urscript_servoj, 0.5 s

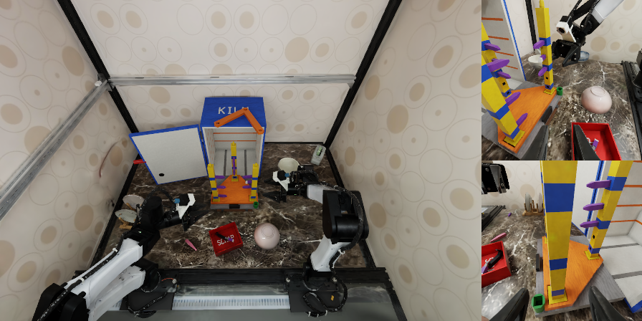R joints -1 99 49 -7 -75 -58, 333 -149 145, 17 96 -20, 99 -17 3, 59. L joints -20 48 16 16 46 13, 209 102 197, 38 -91 -18, -92 -38 0, 26. Camera -145 -36 907, 64 0 -77, -1 -100 0
servoj([-0.0194, 1.7194, 0.8550, -0.1224, -1.3077, -1.0070]) # right
rq_move(96) # right
servoj([-0.3572, 0.8378, 0.2762, 0.2751, 0.8053, 0.2243]) # left
rq_move(186) # left

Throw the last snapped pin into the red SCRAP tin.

servoj([0.0238, 1.7832, 0.9225, -0.1572, -1.3485, -1.0136]) # right
rq_move(95) # right
servoj([-0.3641, 0.8182, 0.2691, 0.2844, 0.7737, 0.2034]) # left
rq_move(185) # left
